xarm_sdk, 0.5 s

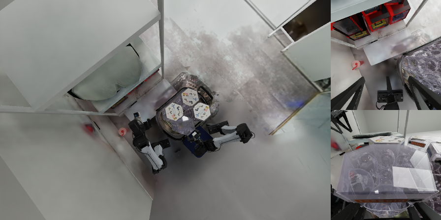R 91 16 387, 88 41 -24, 40 -91 -10, 72. L 275 349 492, 45 -2 -89, 0 -100 2, 94. Camera 257 165 1449, 5 -1 -100, -29 -96 0
right.set_servo_cartesian([90.6, 15.7, 386.7, -157.1, -75.2, 1.7])
right.set_gripper_position(650)
left.set_servo_cartesian([274.6, 349.3, 492.3, 178.7, -26.8, 0.4])
left.set_gripper_position(845)

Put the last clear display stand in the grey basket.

right.set_servo_cartesian([90.4, 15.6, 384.1, -158.7, -75.0, 3.7])
right.set_gripper_position(850)
left.set_gripper_position(847)
